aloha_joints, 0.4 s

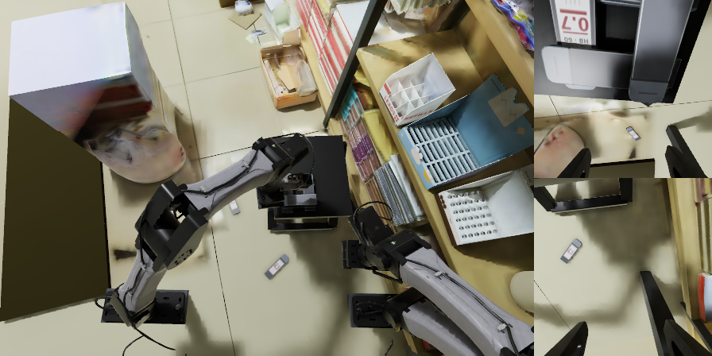R joints 28 67 28 -49 1 31, 133 -239 355, 3 1 -100, -3 -100 -1, 69. L joints -46 131 105 -65 1 34, 301 7 361, -3 3 -100, -99 -16 2, 69. Camera 72 8 1158, 33 0 -94, 2 -100 0
[-0.799, 2.281, 1.829, -1.141, 0.014, 0.602, 0.75, 0.492, 1.172, 0.495, -0.852, 0.016, 0.535, 0.75]

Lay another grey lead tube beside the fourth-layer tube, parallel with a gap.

[-0.690, 2.140, 1.658, -1.205, -0.065, 0.561, 0.76, 0.724, 1.355, 0.421, -0.579, 0.074, 0.936, 0.76]
